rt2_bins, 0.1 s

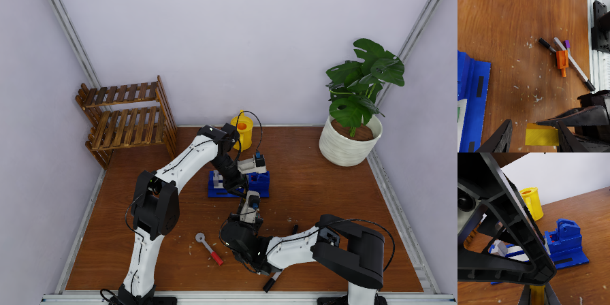R 294 4 121, 98 -2 -18, -7 -97 -24, 12. L 321 -4 145, -30 -56 -77, -93 -3 37, 46. Camera -108 43 882, 63 1 -78, 0 -100 -1

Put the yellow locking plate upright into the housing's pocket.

0 128 128 128 128 128 128 255 128 128 128 128 128 128 128
